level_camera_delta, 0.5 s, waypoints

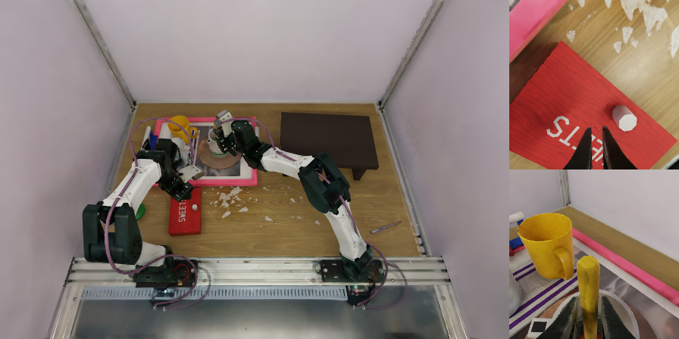R -136 794 640, -66 30 68, 72 -1 70, 9. L -229 861 403, 25 97 2, 73 -18 -66, 0. Camera 950, 0 86 51, 100 0 0

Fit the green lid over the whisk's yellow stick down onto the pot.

R499502500499499500526 L478493515511482502512
